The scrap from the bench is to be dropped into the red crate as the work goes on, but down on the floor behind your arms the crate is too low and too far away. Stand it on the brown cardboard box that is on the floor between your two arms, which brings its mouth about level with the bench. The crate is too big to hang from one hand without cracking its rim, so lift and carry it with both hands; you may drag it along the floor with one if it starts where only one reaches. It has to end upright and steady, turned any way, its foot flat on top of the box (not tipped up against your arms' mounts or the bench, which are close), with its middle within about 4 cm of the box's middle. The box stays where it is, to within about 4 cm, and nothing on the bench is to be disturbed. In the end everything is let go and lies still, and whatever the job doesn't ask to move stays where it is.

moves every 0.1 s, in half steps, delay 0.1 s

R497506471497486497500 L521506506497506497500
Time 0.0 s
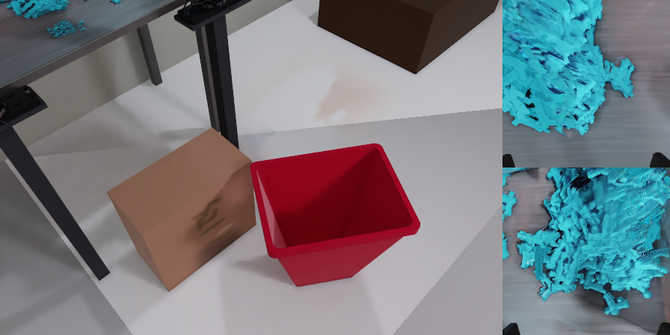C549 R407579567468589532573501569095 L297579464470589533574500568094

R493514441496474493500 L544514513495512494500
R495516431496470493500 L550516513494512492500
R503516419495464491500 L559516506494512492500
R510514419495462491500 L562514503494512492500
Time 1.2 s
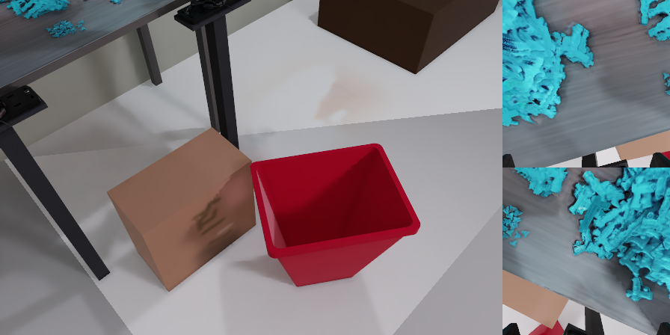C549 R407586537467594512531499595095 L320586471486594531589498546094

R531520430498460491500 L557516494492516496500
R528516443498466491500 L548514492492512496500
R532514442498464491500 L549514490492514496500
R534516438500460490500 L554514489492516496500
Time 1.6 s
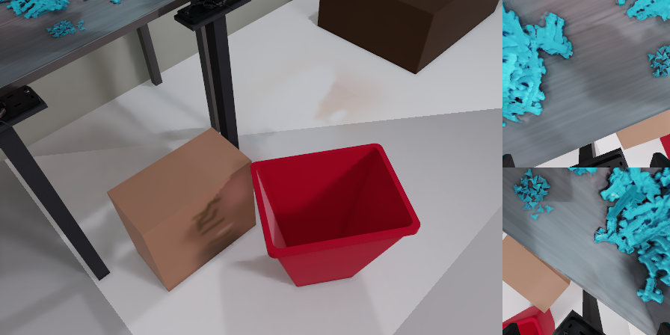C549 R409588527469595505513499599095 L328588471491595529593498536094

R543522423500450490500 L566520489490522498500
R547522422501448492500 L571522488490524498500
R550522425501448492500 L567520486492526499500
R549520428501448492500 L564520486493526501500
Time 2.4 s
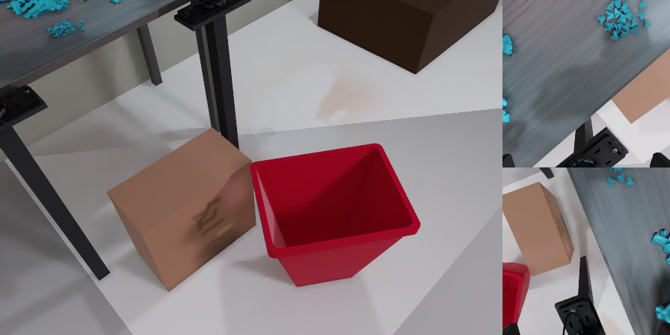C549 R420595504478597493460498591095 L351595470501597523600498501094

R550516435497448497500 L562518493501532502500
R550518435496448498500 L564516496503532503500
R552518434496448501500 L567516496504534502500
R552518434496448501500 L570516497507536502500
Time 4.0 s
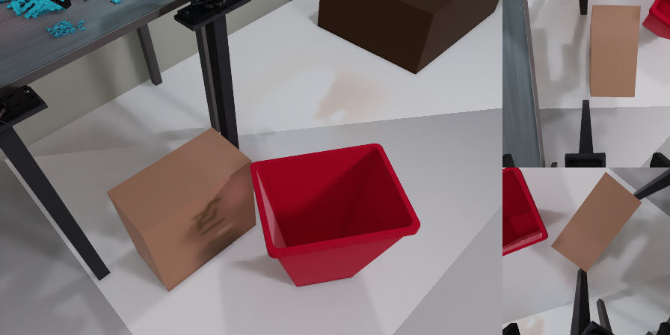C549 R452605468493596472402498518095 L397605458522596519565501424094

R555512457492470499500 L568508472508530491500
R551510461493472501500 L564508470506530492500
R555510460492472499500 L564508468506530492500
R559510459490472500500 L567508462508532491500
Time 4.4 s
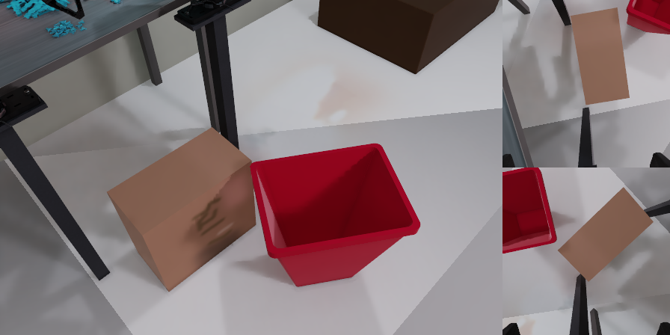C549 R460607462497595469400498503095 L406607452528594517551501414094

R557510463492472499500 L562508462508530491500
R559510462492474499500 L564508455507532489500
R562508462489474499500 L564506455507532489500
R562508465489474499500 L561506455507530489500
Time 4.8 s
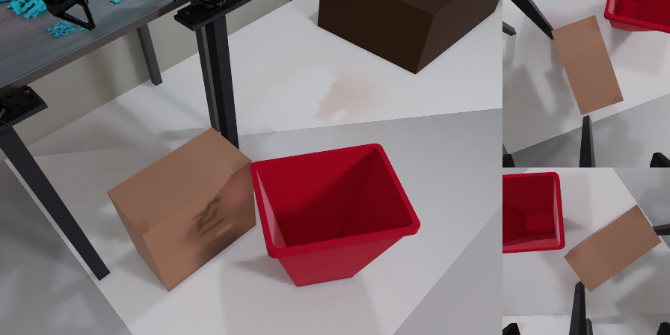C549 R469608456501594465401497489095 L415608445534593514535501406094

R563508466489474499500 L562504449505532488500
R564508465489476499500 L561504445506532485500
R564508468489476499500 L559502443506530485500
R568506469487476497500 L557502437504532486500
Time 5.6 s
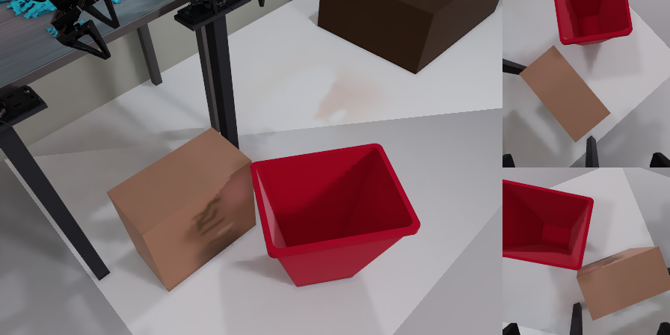C549 R489610448512590458407496465095 L430610424546589503500503400094

R537502485493488498500 L529498466501514489500
R539504488493488498500 L528500464502516490500
R535502489493490498500 L526498468501514492500
R528500490493492498500 L524500475502512493500
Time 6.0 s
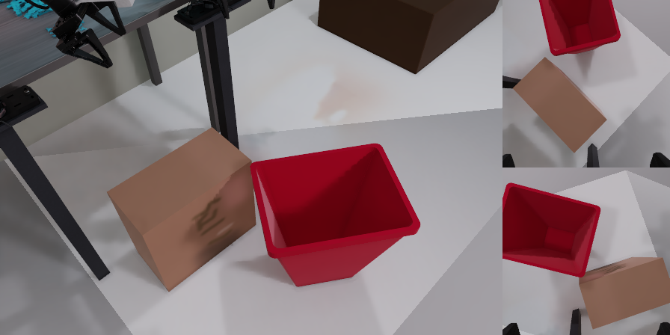C549 R494610446515589456409496460095 L433610418550587499492504400094

R524504491496494498500 L519500479502510493500
R521504491497494500500 L519500479502510493500
R521504493497494500500 L517498480501508494500
R521504493497494500500 L516500482501508494500
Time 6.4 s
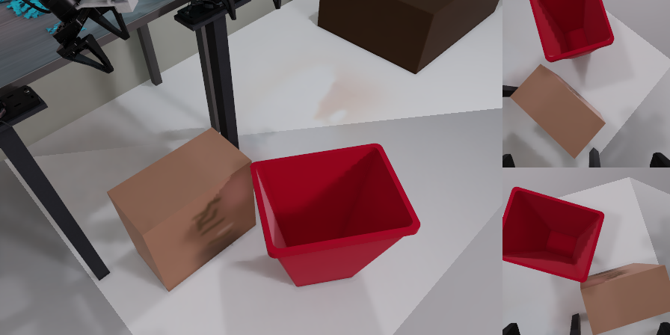C549 R497611445517588455410496457095 L435610415551586497487504401094

R519500492496494498500 L514500483501508494500
R515500493496496498500 L514498489501506494500
R512500493 L512498493501504494500
R509500495 L509500495
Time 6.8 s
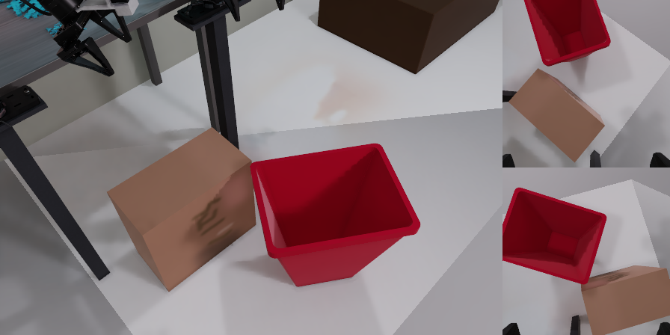C549 R498611445518587455410496456095 L436610413552585496485505401094

R507500496 L509500495
R509502498 L507500496
R509502498 L507500496
R506502498 L507500496
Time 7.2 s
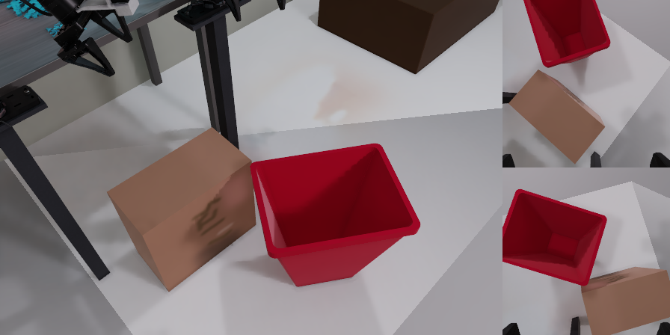C549 R499611444519587454411496455095 L436610413553585496484505401094

R502504499 L506502498
L503500497
hold
hold
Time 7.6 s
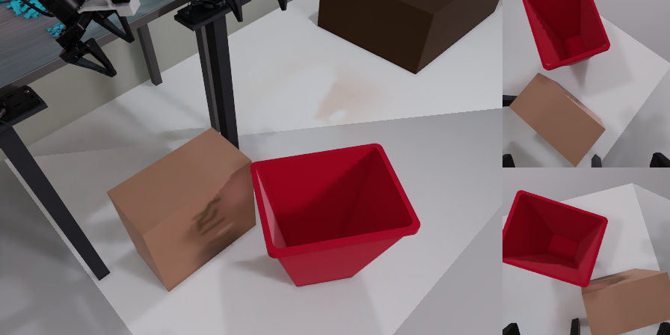C549 R500611444519587454411496455095 L437610412554584496484505401094

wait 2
R498528491503502500500
R497556481
R495580475504506499500
R496562477
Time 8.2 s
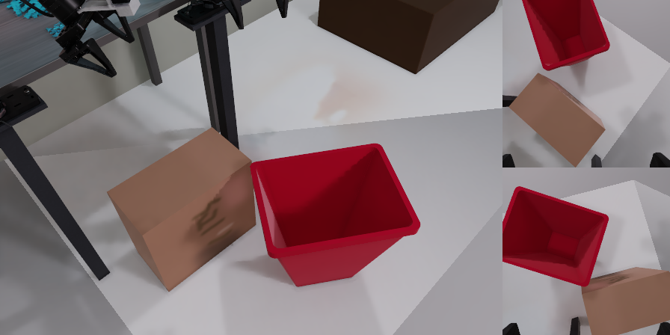C549 R500617444518588456411496455095 L437610412554584495484505401094

R497552468499506496500
R498550460495508494500
R497566459498508494500
R499554470501508494500
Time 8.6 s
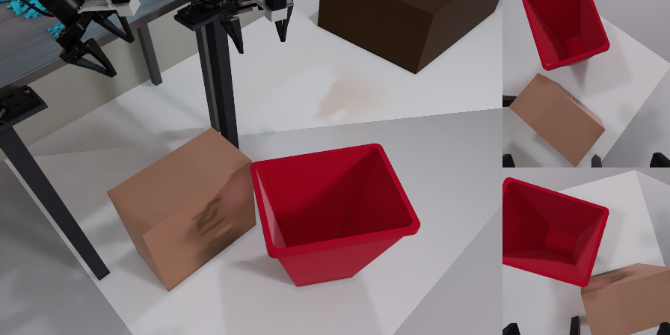C549 R499629441516589458410496457095 L437610412554584495484505401094

R499552467499508493500
R499552462498508491500
R495568460499510493500
R496556470499510493500
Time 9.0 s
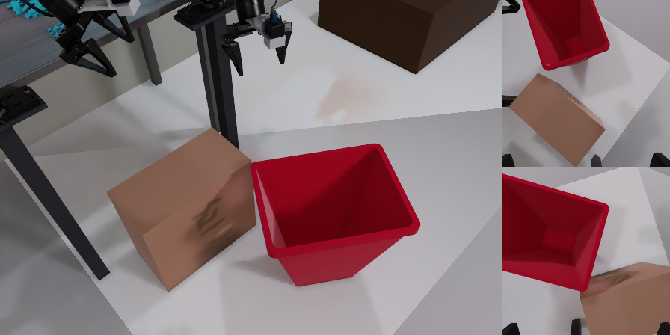C549 R498640437515590460409497459095 L437610412554584495484505401094

R497554468499510493500
R499554462498510491500
R497570459501510492500
R497556468501510492500
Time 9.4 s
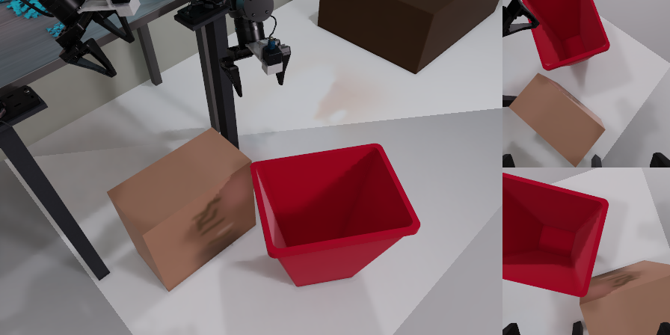C549 R497651434514591461408498461095 L437610412554584495484505401094

R498552466498510491500
R499552462498510491500
R497570459501510492500
R498554466501510492500
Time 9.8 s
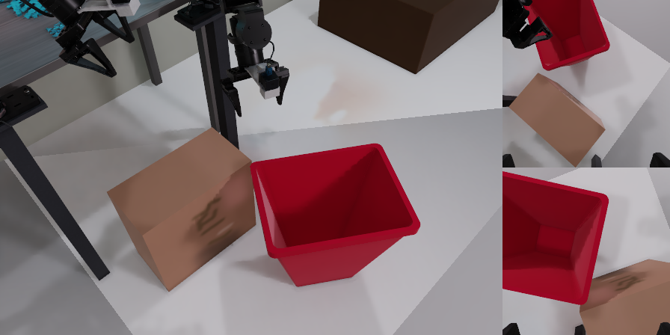C549 R496663431514592463407500464095 L437610412554584495484505401094

R501546457498510491500
R502544449495510491500
R501562445496512493500
R498552460499510493500
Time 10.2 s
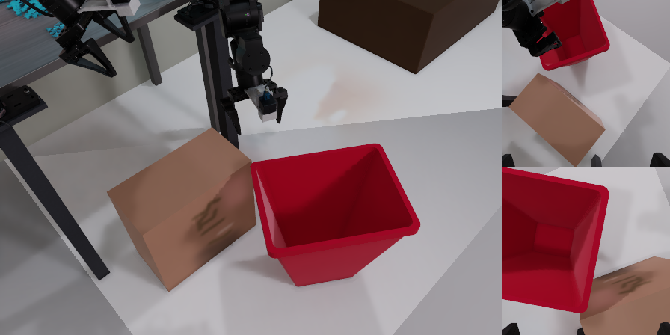C549 R496674427514593465406501466095 L437610412554584495484505401094

R499554464499510493500
R500554459499512493500
R499568452499512493500
R496556464501512492500
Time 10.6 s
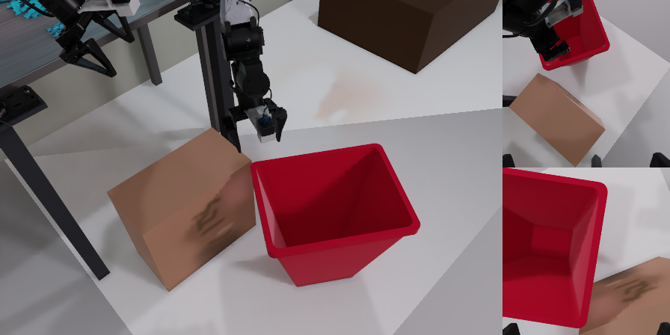C549 R495685423513593466405502469095 L437610412554584495484505401094

R496558470502510493500
R499560467502512493500
R501574460502512493500
R500560472502510493500
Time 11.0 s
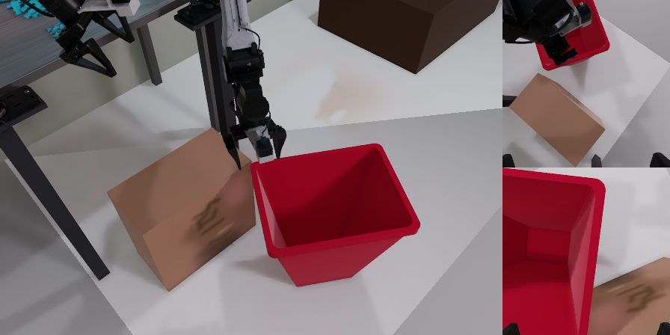C549 R495696419513593466404503472095 L437610412554584495484505401094

R496562477505510493500
R498566476505512493500
R500574469502512493500
R499564480505512493500
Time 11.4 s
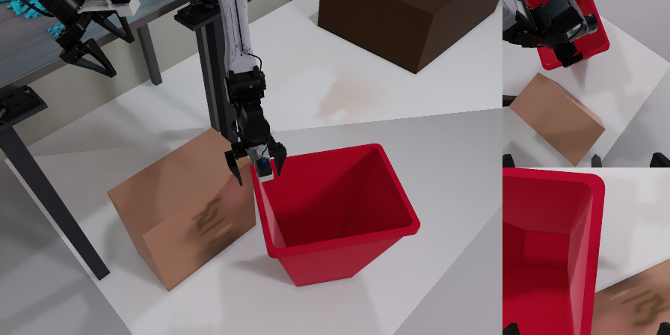C549 R495707415513594467403504475095 L437610412554584495484505401094

R497558490506510495500
R499546486505510493500
R499542486503510495500
R498540491505510496500
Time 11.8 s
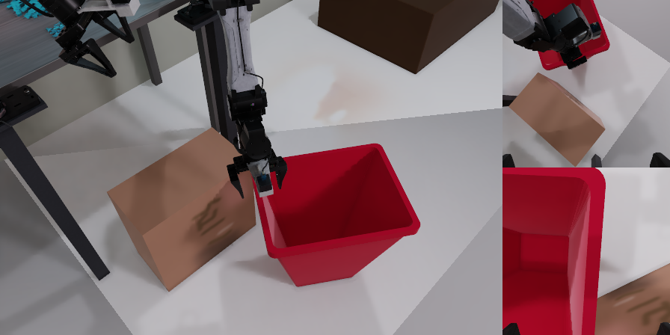C549 R495716413513594468403506478095 L437610412554584495484505401094

R496536495506508495500
R496530495505508496500
R496526498505508496500
R494526499506508498500
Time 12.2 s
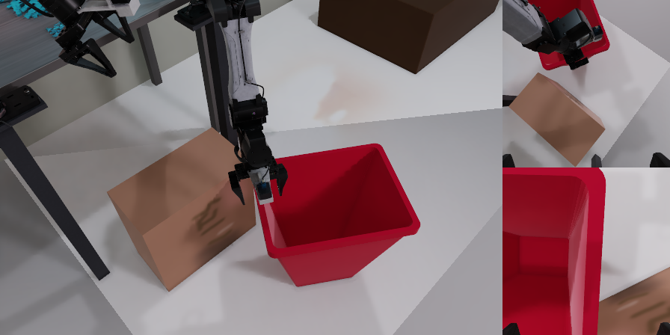C549 R496721412513594468402506479095 L437610412554584495484505401094

R494526499506508498500
R494526499506508498500
R495522504507506496500
R494518505507506496500
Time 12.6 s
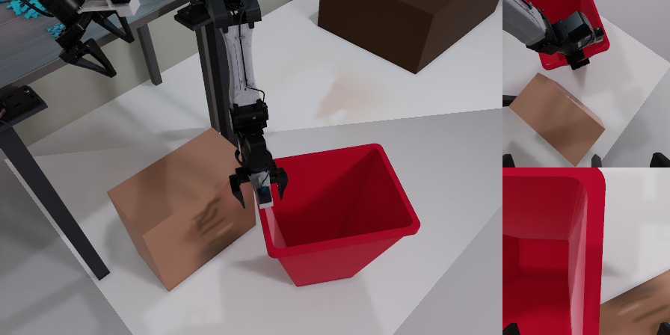C549 R496724411513594468402507480095 L437610412554584495484505401094

R494512508509506498500
R494510508507506499500
R494510508506506498500
R494510508506506498500
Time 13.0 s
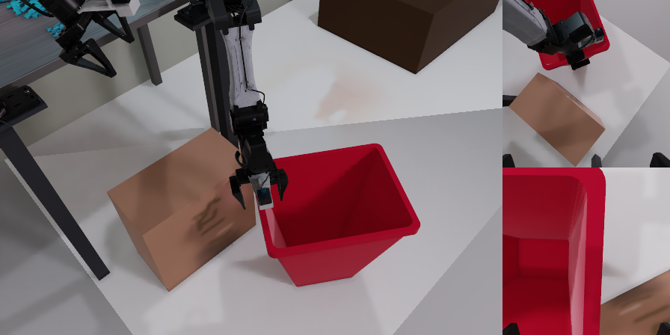C549 R496724411513594468402507481095 L437610412554584495484505401094

R494510508506504498500
R495508507
R498504504
hold
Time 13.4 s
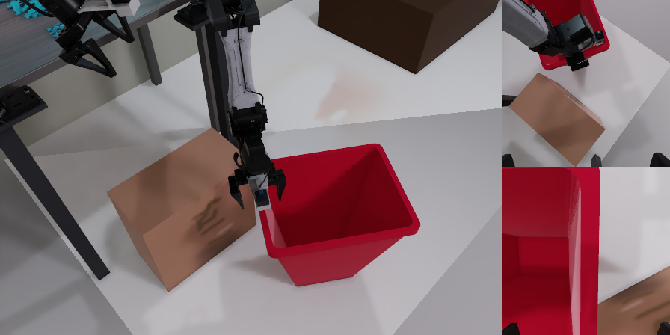C549 R495726412513595470402508483095 L437610412554584495484505401094

hold
hold
hold
R501530494
R500554490501500502500
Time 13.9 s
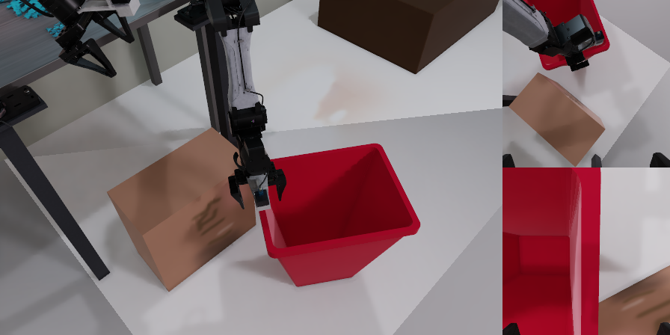C549 R495726412513595471402509483095 L437610412554584495484505401094

R498570491
R495554504506502501500
R499538498
R501526486
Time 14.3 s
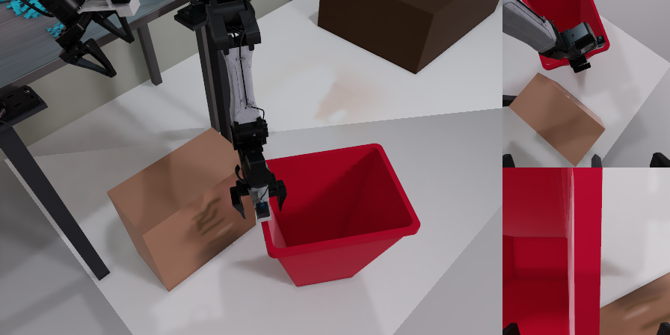C549 R495736411513595472402509484095 L437610412554584495484505401094

R505522475
R503524485498500501500
R502524496
R500522500
